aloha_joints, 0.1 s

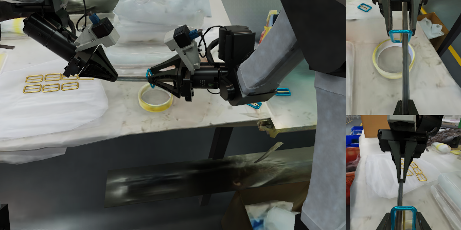R joints 14 119 51 47 -66 -21, 380 19 96, 15 98 -15, 99 -15 3, 28. L joints 2 131 102 -77 51 110, 391 118 81, -15 -78 -60, -98 17 1, 7. Camera -74 -12 484, 66 -2 -75, 0 -100 3
[0.042, 2.294, 1.779, -1.347, 0.886, 1.922, 0.08, 0.240, 2.081, 0.888, 0.822, -1.152, -0.371, 0.30]

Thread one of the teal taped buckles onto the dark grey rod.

[0.042, 2.294, 1.779, -1.347, 0.885, 1.922, 0.00, 0.267, 2.103, 0.897, 0.848, -1.102, -0.316, 0.00]
